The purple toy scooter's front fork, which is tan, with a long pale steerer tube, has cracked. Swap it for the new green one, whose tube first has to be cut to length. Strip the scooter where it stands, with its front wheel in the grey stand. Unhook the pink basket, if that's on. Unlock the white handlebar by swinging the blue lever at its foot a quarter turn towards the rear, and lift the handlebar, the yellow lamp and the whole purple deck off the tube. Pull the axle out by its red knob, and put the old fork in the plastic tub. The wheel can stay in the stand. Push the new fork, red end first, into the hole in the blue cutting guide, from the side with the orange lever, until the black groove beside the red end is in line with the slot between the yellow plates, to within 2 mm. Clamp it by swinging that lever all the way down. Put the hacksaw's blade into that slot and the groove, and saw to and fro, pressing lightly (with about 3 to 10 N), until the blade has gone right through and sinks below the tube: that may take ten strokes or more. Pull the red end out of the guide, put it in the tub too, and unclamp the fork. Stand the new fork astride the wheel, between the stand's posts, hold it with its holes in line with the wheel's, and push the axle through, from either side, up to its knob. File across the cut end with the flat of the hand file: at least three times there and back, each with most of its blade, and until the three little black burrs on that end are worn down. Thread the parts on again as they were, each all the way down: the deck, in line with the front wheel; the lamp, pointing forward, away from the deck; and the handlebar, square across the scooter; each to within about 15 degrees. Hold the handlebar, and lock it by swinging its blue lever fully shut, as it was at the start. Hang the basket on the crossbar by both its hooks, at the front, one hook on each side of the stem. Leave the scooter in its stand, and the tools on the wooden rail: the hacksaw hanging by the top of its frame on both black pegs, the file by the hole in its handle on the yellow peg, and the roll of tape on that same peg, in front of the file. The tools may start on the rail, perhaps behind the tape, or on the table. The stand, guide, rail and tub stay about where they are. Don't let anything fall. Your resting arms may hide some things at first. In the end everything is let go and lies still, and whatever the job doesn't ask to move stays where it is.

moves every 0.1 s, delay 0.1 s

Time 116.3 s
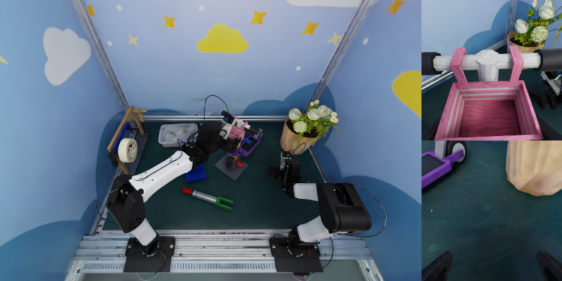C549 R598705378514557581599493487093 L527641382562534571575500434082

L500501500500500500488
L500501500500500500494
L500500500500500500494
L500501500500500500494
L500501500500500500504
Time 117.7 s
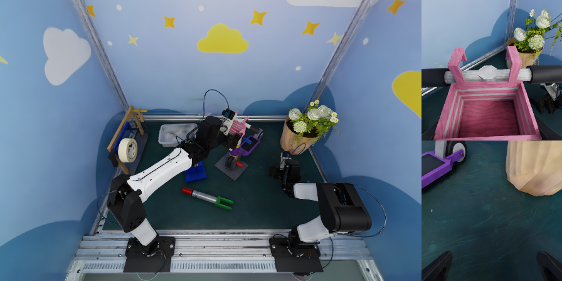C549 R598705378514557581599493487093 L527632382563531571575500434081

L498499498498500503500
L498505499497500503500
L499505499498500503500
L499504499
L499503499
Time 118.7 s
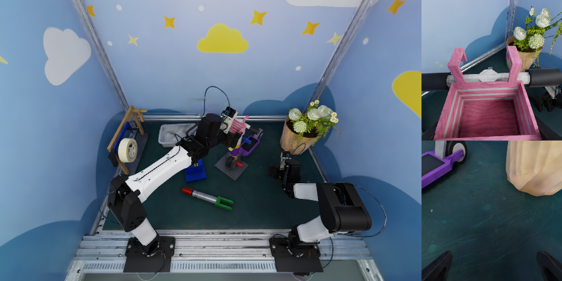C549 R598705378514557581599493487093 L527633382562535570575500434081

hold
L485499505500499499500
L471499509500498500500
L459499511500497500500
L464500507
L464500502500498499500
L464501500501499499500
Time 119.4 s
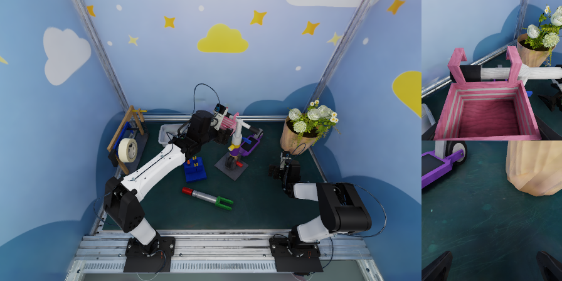C549 R598705378514557581599493487093 L516633388558535574579501438081

L458504502500499499500
L466501502
L468499502502498498500
L467502501502499498500
L461505502502498499500
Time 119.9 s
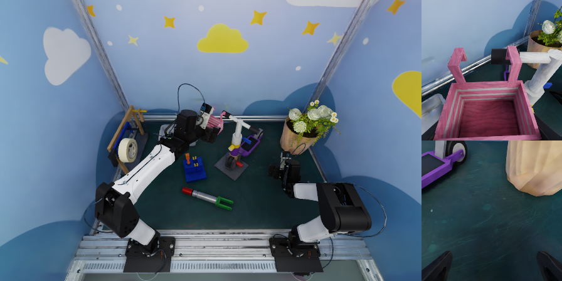C549 R598705378514557581599493487093 L502637391554537575581500441081

L467501503503498499500
L469501501503498498500
L469502501504498498500
L463506501503497498500
L469503502503497498500
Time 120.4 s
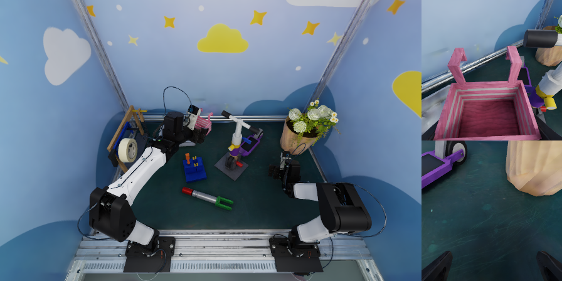C549 R598705378514557581599493487093 L487641394548538579585500448081

L471504501504497498500
L471507500504497498500
L464512500504496498500
L471506500504496499500
L474508500505496499500
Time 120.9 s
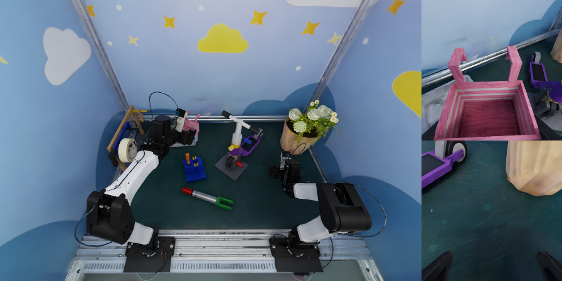C549 R598705378514557581599493487093 L472648397541539583590500456081

L475511499505496499500
L470518499505494498500
L474512499504495499500
L478513498505494499500
L479514498506494499500
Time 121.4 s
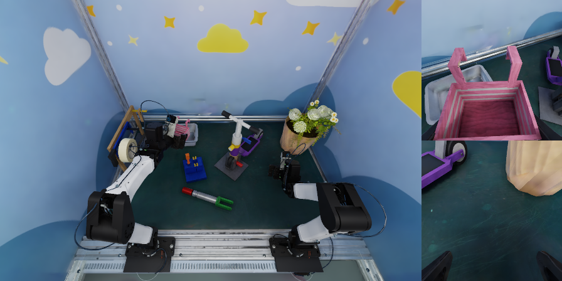C549 R598705378514557581599493487093 L463657398535539585593500462081

L473524497505491499500
L476518498504492499500
L477517499505491499500
L477519500506490499500
L474530499505488499500
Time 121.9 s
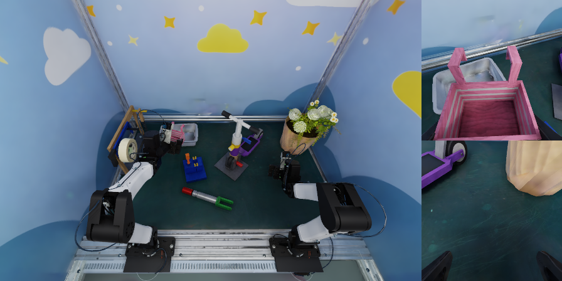C549 R598705378514557581599493487093 L455668397527537589595501470081

L478526499503490499500
L477526500503489498500
L475525500504489498500
L472532499504487498500
L477527498503489499500
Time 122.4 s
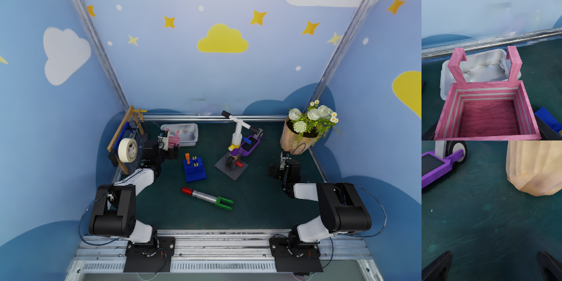C549 R598705378514557581599493487093 L447682397517538591598501482081

L476525498503489499500
L473522500505489499500
L468528499505487499500
L474524497503490499500
L475522497504490499500
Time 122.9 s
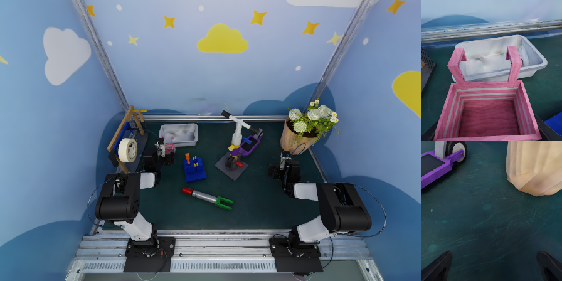C549 R598705378514557581599493487093 L439694397507540591600501492081

L475517498506490499500
L474522498505489499500
L476524495503489499500
L483511495504492499500
L489506496505495499500
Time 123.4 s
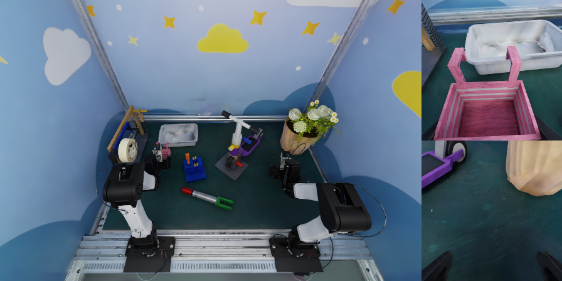C549 R598705378514557581599493487093 L432703397498539592600501501081

L492506496504496499500
L494512495503497499500
L494514493501497499500
L494512492501497499500
L494507493502497499500
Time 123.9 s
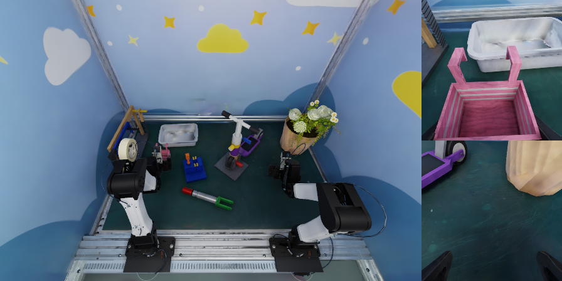C549 R598705378514557581599493487093 L432707398498537593600502502081

L494507493502497499500
L495509492501497499500
L495511492501497498500
L495508492500497498500
L495505492500497498500
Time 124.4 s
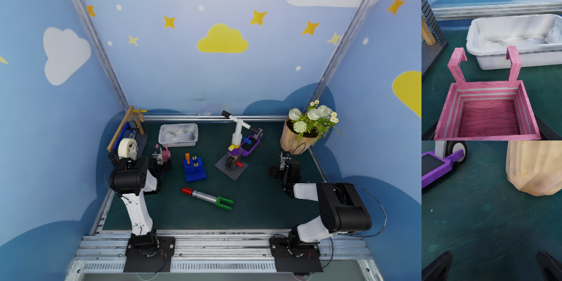C549 R598705378514557581599493487093 L432709398497535594600501502081

L495502492
L495502492
L495502492
L495502493
L496502495
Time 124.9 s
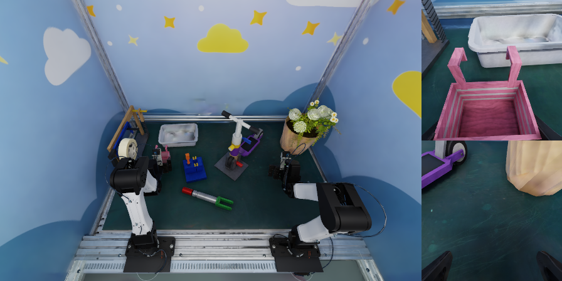C549 R598705378514557581599493487093 L431709397496535594600500504081

L498502497
L499502498
L500502499
L500502499
L500502499
L500502499
L500502499
L500502499
L500502499
L500502499
L500502499
L500502499499500500514
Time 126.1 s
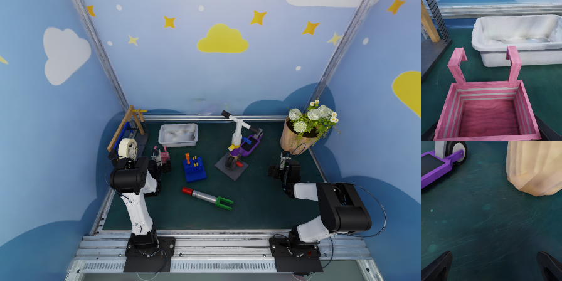C549 R598705378514557581599493487093 L430710396495535594600500505083

L500502499499500500513
L500501499500500500509
L501496502
L501494503503501501500
L501494503503501501500
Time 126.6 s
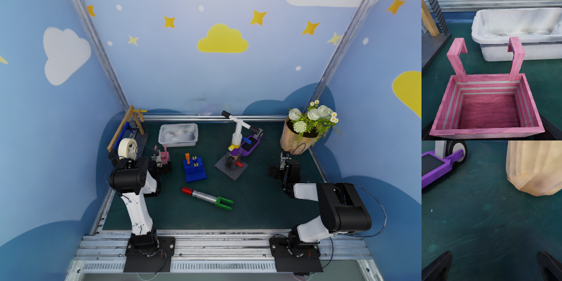C549 R598705378514557581599493487093 L430711395495537593600500505092

L501494503
L501494503
L501495503
L501497502
L501499501
L500500501
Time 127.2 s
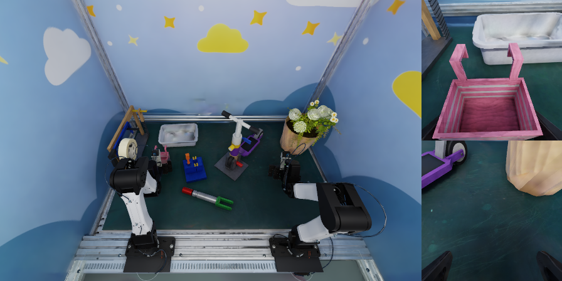C549 R598705378514557581599493487093 L430710396495535594600500505093

hold
hold
hold
R491492498502501508500 L500488497
R481485496504502516500 L500473493
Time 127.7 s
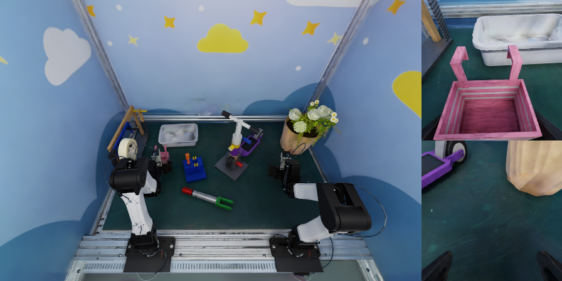C549 R598705378514557581599494487093 L430710396495535594600501505093

R475478495506504522500 L500460488
R470474494507504526500 L501455484
R478484494504504521500 L501477484496500499500
R480487493502504521485 L502489481492500499500
R479487492502504522485 L503492479490500499500
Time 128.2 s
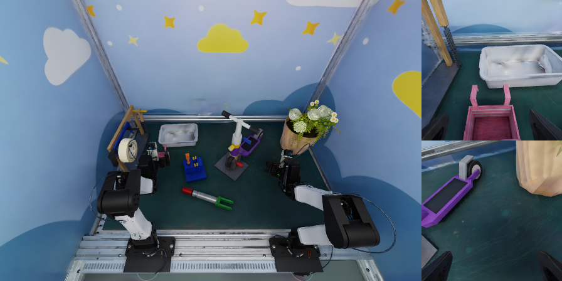C549 R589697377504552585597519484087 L430690394494527596600501505093

R481488493502503519492 L503493480491500499500
R481486494503503518482 L512485485494503499500
R482488494503504518482 L522487489493505499500
R481487494503504519490 L530484491493507499500
R487489495502503515500 L524484495496505499500
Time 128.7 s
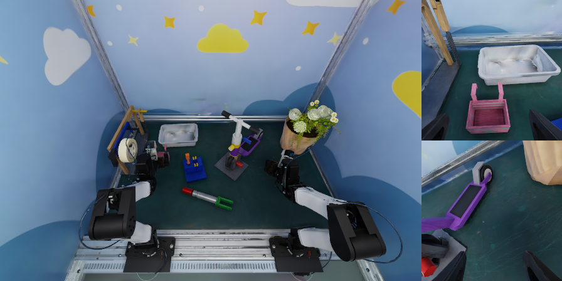C549 R580691376495548588589542483062 L436680389500531595600501500093

R488488495502503515484 L524480496497505499500
R486487495503503516484 L526481495497505499500
R481484494504503518491 L531476494497507499500
R486488495503503514500 L524478496499505498500
R487487496503504514484 L523478496498504498495
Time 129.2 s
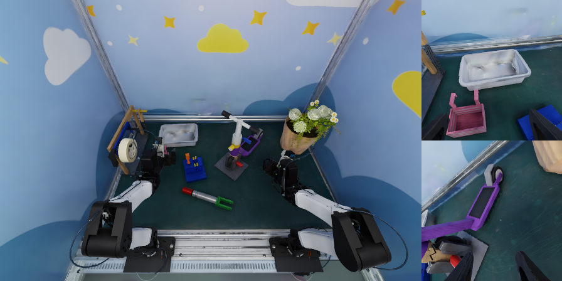C549 R575687374489544589581556482046 L447672388509531595600501490093

R488486496503504515484 L527480495497505498495
R485483496504505517491 L534475494498507499500
R490485497504505513500 L525478494499505499500
R490485497504505514484 L524478494499504498494
R490483497505506515484 L527480494499505498494
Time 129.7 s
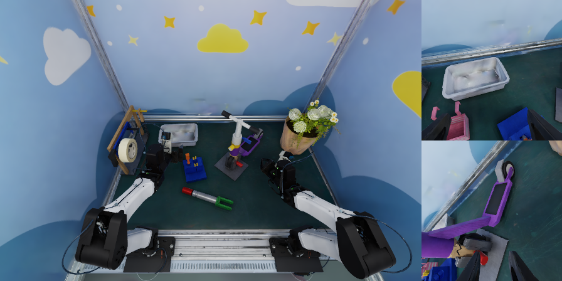C549 R568684373484540590569570481019 L459664387518531593598501481085

R487479497506506517491 L533475494499506498493
R491481498506505514500 L526478494500505498500
R492480499506506515491 L525477494500505499490
R491479499507506516492 L527478493500505499491
R486476498507506518500 L534475493500507499495
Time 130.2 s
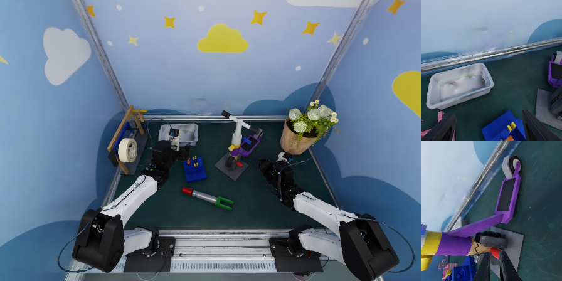C549 R562679372480534592555581482003 L471657385528530591596501470072

R491479499507505514500 L527479494500505498500
R492478499507506515496 L526482495499505498494
R492476499507506517500 L529486495498506499494
R488474497507506519500 L536484495498507499494
R492478498507505515500 L529488496498506499500
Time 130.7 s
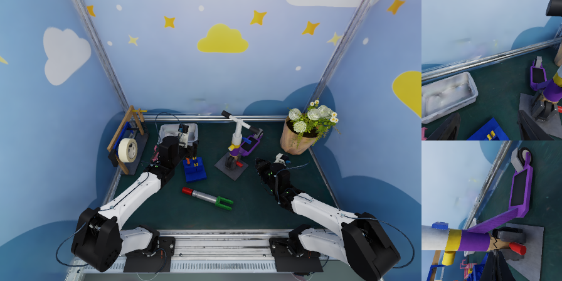C549 R557675371478528593542589483000 L484649383538528588592500461066

R492476499507506516500 L528489496498505499490
R491475499507506517500 L531489495498506500491
R488474498507506519500 L538486495499508499495
R492478500506506515500 L530489495499507499500
R493477501506507516500 L529490496499506499500
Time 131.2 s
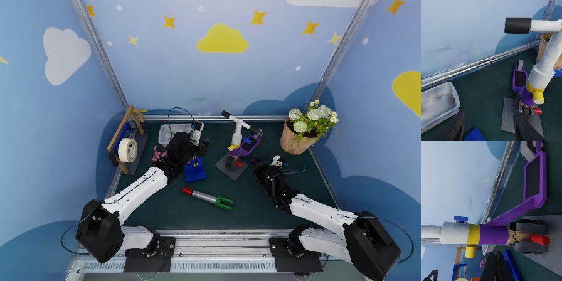C549 R551670369477519595524596486000 L498644381548527584587500451056

R491476501506507517500 L534491495499507500500
R487472500507506519500 L542489495500509499500
R491473502507506516500 L533492494500508499500
R494474509507506513500 L531494495500507499500
R496478513506505511500 L531493495500508499500
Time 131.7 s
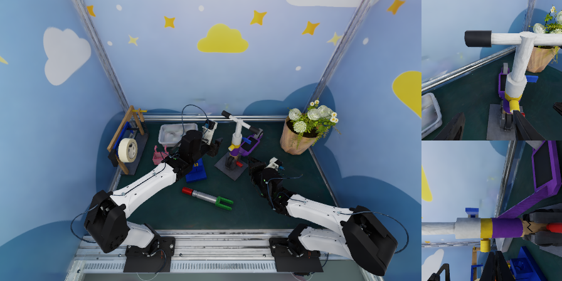C549 R546667369479513597510599489000 L510643380555527579582500443056

R495481515505504509500 L534491496501508499500
R495481513505503508500 L533491494501508499500
R497481511505503507500 L526492495501507499500
R499482507505503506500 L521493499501505498500
R501484505504502505500 L517495502501504498500
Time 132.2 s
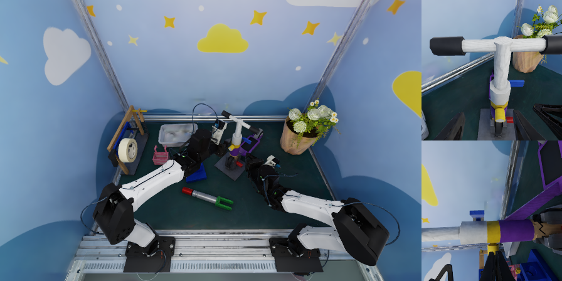C549 R544666372479511597505599490000 L519642379560527575578501437056

R501486504504502504500 L516496503501504498500
R501486504504502503500 L515496502501504498500
R501487504504502503500 L515494501502503498500
R501489503503502502500 L515493501502503498500
R501493502 L515493501502503498500
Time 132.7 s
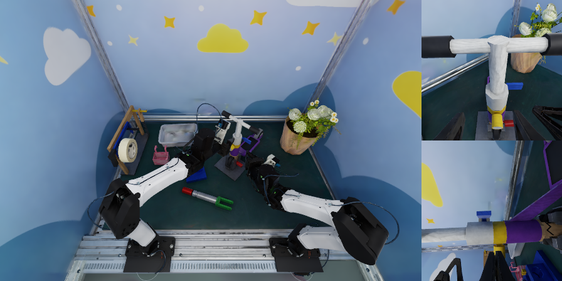C549 R544663373480508598502600493000 L523644381562527574577500436056

R501497501 L512493502502503498500
L510493501501502498500
L508492499
L507491498
L506492498
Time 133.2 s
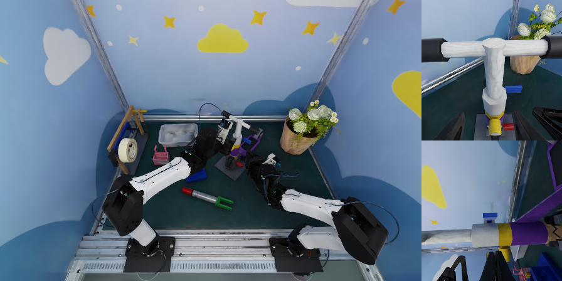C549 R544662373481507598502600493000 L524644382562526574577501436056

L506492498
L506494498
L504497498
L502501499
L501502500
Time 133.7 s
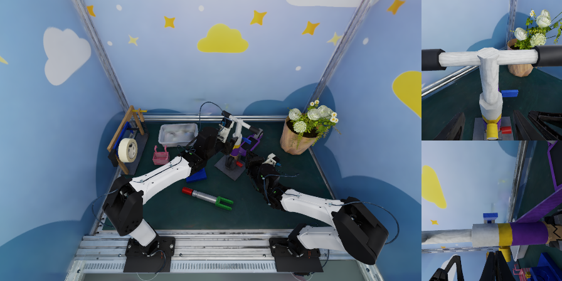C549 R544662373481507598502600494000 L526642382564525573575500434056

hold
hold
hold
hold
L505502507
L511504513
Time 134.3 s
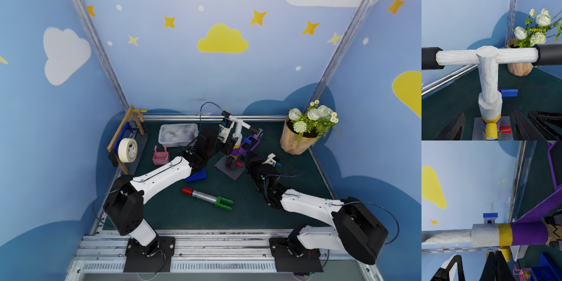C549 R544662373481507598502600494000 L527643383564525573575500434056

L510504512
L510505512
L509503511
L510499512
L507500509
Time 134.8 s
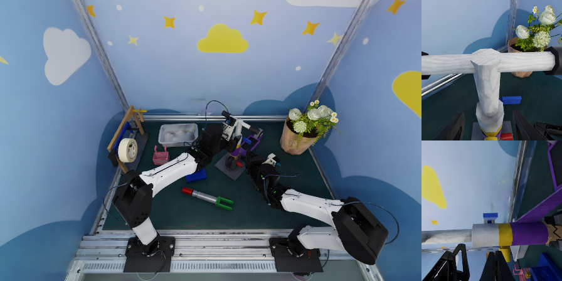C549 R544662373481507598502600494000 L532645387563526573575500434056

L506501507
L505500506
L506500507
L505501507500501500500
L505502507
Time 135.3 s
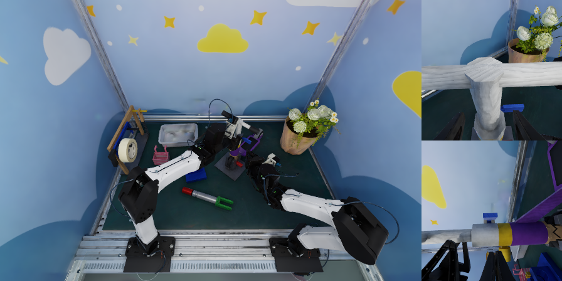C549 R544662373481507598502600493000 L534645390564525573575500434056

L505502507
L504502505
L502503503
L500502501
hold
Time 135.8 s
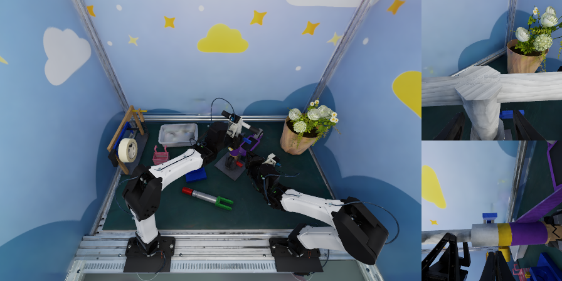C549 R544662373481507598502600493000 L536645391565525572574500433056

hold
L500502501
L500502501
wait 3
L499500500500500500460
L499500500500500500460
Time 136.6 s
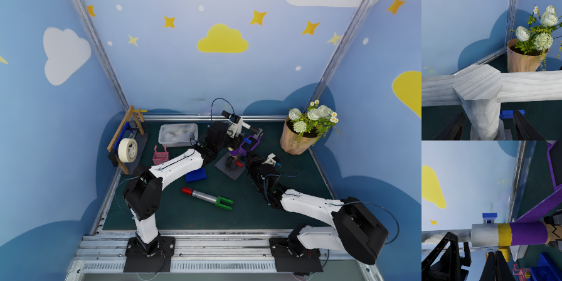C549 R544662373481507598502600493000 L536646391565526572574500433038

L499500500500500500462
L499500500500500500477
L499500500500500500477
L499500500500500500477
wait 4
R500500505
R500499509
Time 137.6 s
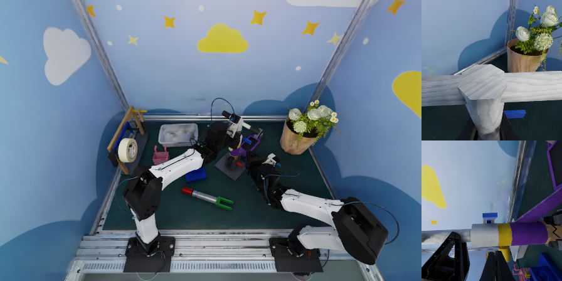C549 R544662373481507598502600493000 L536646391565526572574500433024

R500498513
R500497513
R500497513
R499497513502500501500
R499496513
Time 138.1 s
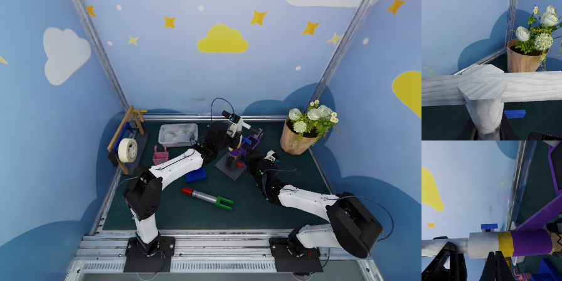C549 R545663379482509598503600491000 L536646391565526572574500433024

R499494513503500502500
R502492513503500502500
R504491514503499502500
R506492514503494502500
R507493514503488501500
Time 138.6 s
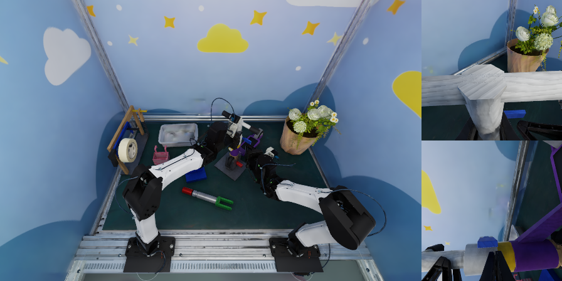C549 R547663385480509598503600491000 L536646391565526572574500433024

R506493513503483501500
R505493514503480501500
R501493514503478501500
R497493514503476501500
R493493513504475501500
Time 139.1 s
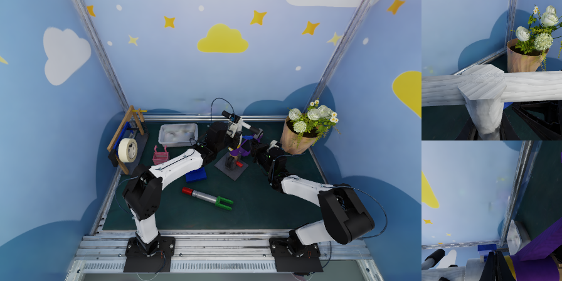C549 R551663392460510591504600491000 L536646391565526572574500433024

R491492512504474501500
R490492512504474501500
R489492511504475500500
R487492510504475500500
R486492509504475500500
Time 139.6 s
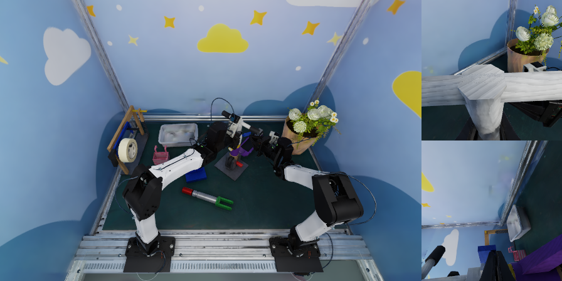C549 R551663400437508577504600493000 L535646391565526572575500433024

R484494507503476500500
R483496505502477500500
R482497503502478500500
R483497503502478500500
R488498500501484500500
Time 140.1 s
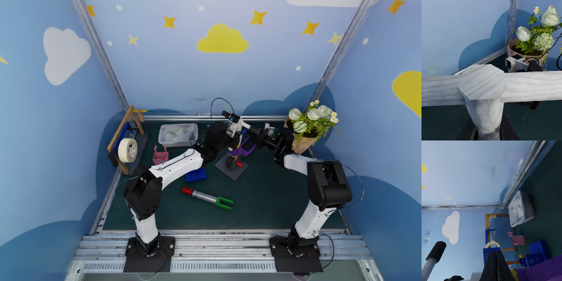C549 R547662405420506559505600496000 L535646392564525573575500434024

R492498496501490500500
R500499490501494500500 L502501498
R505499488501496500500 L502501498
R509499487501496500500 L501501498
R506499487
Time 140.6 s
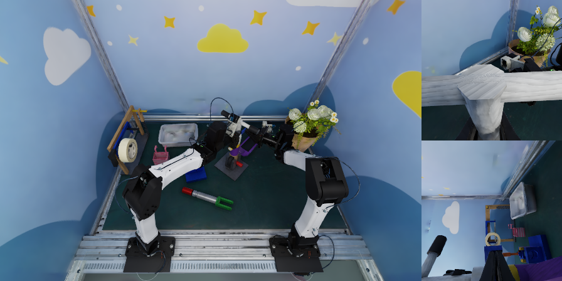C549 R548662404416506554505600496000 L535646391565525572574500433024

R507498487
R506497486 L498500501
R507495486 L498501501
R508494486 L498501501
R508494487 L499501501
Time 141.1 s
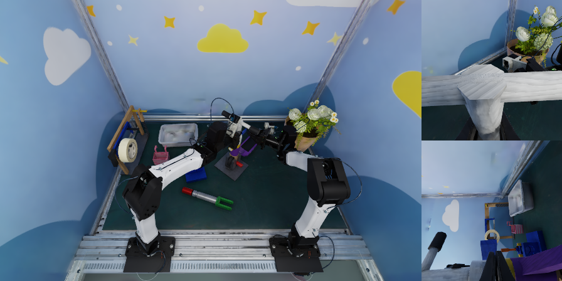C549 R551662402416506554505600496000 L535646391565525572574500433024

R506495487 L499501501
R504495488
R501495490
R500495491
R500496491
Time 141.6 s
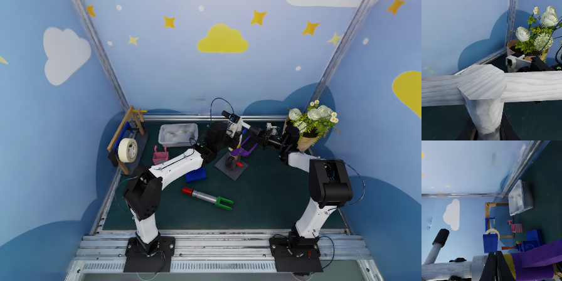C549 R552662401416506553505600496000 L535646391565525572574500433024

R500496492
R500496492
R500496493
R501497496
R501499498
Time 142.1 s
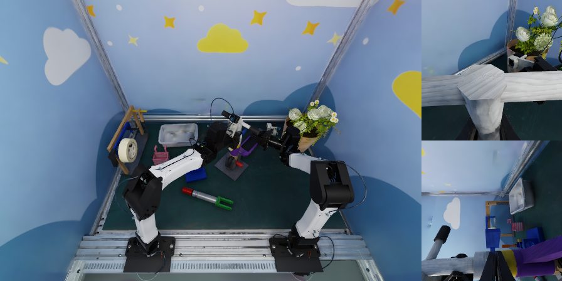C549 R552661399415506553505600497000 L535646391565525572574500433024

hold
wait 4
L500494500
L500487500
L500481500
L500475500
